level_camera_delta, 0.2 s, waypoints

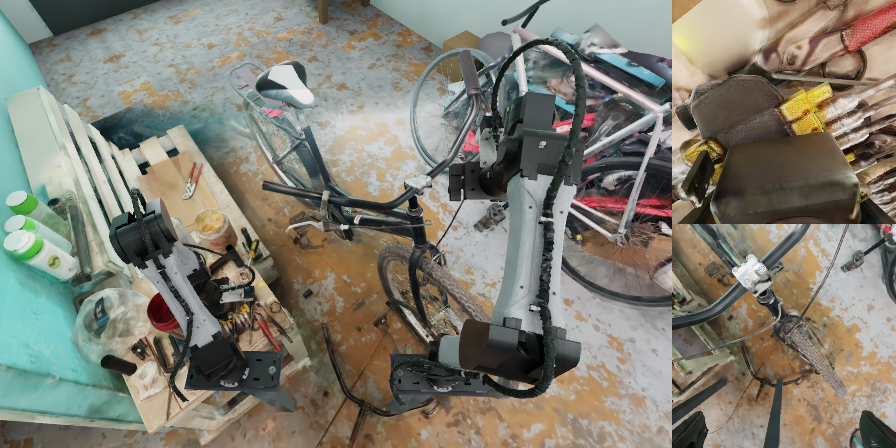R 256 548 417, 1 89 47, 100 0 -3, 93. L -359 1029 360, 10 99 4, 13 2 -99, 80. Camera 1111, -2 85 53, 100 3 0

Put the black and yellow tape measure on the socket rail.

L503499502502500497501
